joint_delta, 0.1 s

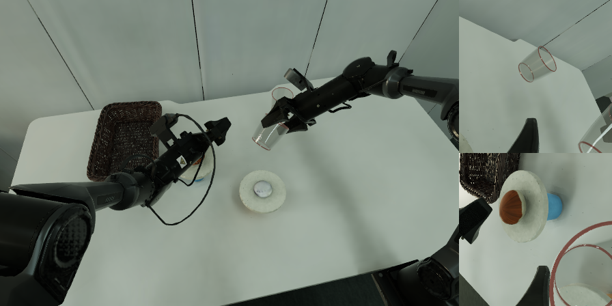R joints 3 113 -78 55 58 -30, 405 -114 188, 13 73 -67, 13 -68 -72, 72. L joints -22 107 -45 31 -47 -69, 404 45 213, 67 -69 -26, -29 -57 77, 91. Camera 1 96 711, 55 -13 -83, -22 -98 0

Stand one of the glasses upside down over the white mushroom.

R484484513564525576486 L489506495519459381501
